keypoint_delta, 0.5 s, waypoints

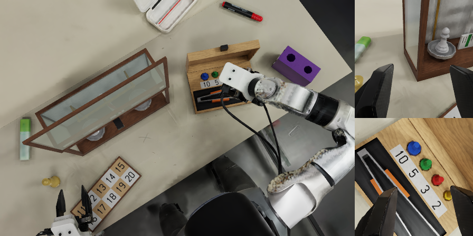R 137 846 250, -44 80 40, 42 -21 88, 42. L -247 821 -30, -21 21 95, 98 -1 21, 46. Camera 952, 0 98 18, 100 0 0

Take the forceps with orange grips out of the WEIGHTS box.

R463507530587533418533551423 L500500500505500501496500499
